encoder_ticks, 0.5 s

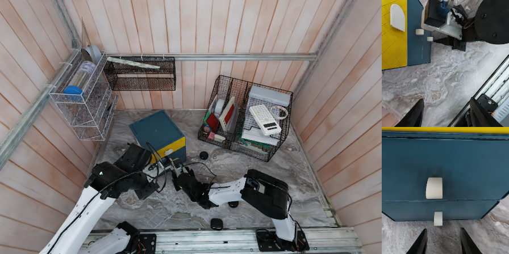R joints 66 118 60 30 32 15, 291 128 65, 78 47 -41, 52 -86 1, 41. L joints -31 56 72 -81 0 26, 166 208 232, 34 -21 -92, -81 -57 -17, 58. Camera -111 66 888, 63 -1 -78, -2 -100 0
2796,3388,2733,2384,2412,2215,41,1696,2686,2862,1125,2050,2339,58

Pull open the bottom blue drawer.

2806,3396,2710,2392,2401,2221,40,1691,2681,2859,1131,2051,2334,58
